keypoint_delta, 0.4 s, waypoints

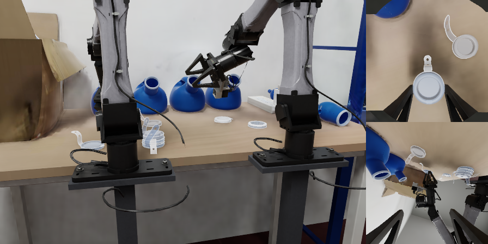R 31 107 924, -90 43 -7, 21 30 -93, 90. L -210 224 900, 4 90 43, 100 -1 -8, 62. Camera 276, 0 26 96, 100 0 0

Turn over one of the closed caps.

R500500500501501496499499504 L514466499543469505574510495
